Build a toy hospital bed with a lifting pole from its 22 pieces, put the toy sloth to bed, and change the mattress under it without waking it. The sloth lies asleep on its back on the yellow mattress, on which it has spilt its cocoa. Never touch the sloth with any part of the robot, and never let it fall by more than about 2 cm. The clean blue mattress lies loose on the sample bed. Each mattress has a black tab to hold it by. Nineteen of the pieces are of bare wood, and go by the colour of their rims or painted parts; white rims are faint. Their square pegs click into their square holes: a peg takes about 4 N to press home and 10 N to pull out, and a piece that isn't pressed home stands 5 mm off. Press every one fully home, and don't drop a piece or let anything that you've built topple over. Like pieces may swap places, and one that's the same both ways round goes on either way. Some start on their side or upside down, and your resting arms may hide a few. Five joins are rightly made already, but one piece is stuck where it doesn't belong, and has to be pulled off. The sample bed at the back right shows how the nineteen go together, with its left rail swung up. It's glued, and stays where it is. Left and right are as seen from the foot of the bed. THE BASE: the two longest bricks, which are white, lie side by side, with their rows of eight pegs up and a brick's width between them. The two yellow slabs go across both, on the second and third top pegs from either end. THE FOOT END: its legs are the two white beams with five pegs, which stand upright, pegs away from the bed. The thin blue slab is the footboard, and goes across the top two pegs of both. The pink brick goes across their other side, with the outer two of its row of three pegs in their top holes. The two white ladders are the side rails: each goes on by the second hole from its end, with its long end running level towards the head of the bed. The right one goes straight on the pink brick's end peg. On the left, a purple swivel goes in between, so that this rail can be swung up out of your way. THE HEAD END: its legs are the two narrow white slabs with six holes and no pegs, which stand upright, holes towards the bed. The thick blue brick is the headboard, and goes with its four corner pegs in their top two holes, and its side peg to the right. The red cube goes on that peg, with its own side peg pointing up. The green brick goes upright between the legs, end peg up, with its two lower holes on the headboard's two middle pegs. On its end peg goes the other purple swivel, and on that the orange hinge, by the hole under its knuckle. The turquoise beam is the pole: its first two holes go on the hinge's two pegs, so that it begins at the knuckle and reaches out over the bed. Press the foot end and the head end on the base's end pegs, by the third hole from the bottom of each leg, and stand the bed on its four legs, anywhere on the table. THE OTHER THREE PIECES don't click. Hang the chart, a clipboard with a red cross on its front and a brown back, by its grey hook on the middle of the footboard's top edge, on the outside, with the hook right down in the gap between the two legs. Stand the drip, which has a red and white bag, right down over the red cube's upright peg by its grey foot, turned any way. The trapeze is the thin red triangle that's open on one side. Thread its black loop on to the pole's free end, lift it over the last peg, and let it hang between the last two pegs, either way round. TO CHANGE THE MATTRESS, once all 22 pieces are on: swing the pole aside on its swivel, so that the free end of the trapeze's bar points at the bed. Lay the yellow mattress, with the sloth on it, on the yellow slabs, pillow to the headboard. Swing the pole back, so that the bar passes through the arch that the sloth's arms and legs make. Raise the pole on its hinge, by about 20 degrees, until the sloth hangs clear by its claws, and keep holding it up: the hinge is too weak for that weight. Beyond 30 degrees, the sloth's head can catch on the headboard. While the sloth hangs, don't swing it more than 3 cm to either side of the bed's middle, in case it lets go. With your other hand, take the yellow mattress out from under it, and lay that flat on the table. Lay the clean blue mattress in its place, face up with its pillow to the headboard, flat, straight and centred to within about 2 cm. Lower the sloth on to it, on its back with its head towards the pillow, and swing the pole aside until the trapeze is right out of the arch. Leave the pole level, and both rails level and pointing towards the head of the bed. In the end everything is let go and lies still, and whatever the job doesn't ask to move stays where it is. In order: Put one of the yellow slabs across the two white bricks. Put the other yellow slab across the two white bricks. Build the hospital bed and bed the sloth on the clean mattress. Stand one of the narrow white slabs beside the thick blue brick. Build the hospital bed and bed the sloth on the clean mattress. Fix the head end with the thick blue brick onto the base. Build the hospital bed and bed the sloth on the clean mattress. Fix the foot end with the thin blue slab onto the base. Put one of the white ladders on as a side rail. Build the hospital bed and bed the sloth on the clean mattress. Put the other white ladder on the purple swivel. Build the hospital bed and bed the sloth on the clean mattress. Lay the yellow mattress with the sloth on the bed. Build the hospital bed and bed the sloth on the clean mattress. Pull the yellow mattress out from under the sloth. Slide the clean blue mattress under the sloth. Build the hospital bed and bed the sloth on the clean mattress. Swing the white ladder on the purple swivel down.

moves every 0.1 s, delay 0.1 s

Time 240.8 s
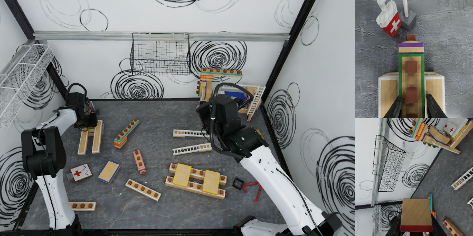C550 R523634377477542588538587468031 L393711417495588547599499513032

L500499498
L500500500500500500490
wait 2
L500500500500500500531
L500500500500500500531
L500500500500500500527
L500497504
L500496505
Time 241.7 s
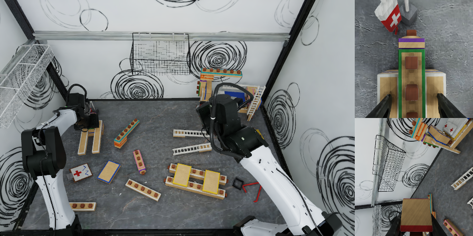C550 R523634377477542588538587468031 L393711416495589545599499513061

L500497505
L500497505
L500496505
L500496505
L500496505
L500496505
L500496505
L500497505
L499496505
L500496505
L500496505
L499497505
L499497504
L499497505
L500497505
L500496505
L499497504
L500497504
L499497505
L499497504
L500496505
L500497505
L500497504
L500496505
L499497504
L500497505
L500497504
L500493501501501500500
L500489498
L501481495500501500500
L501473492
L502463491502500501500
L503454492505499501500
L510456486508499502500
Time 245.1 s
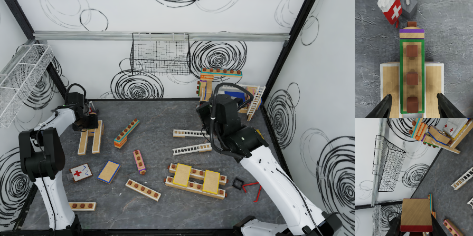C550 R523634377477542588538587468031 L393708412495590543599499514061

L517463478509499502500
L524479464506499501500
L526490459505499501500
L522499462505499501500
